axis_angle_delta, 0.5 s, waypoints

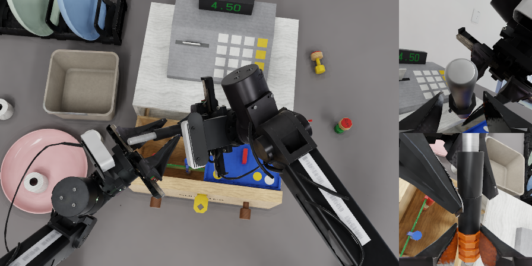R 363 31 230, 15 67 -72, 90 21 39, 20. L 346 61 256, 67 -73 15, -74 -63 25, 38. Camera 160 5 907, 28 0 -96, 6 -100 2

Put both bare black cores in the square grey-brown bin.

right rotation: -0.57 -0.62 0.53 0.1; gripper: 0.0
left position: 0.1 -0.2 -0.2; rotation: 0.98 0.19 0.10 0.6; gripper: 0.0
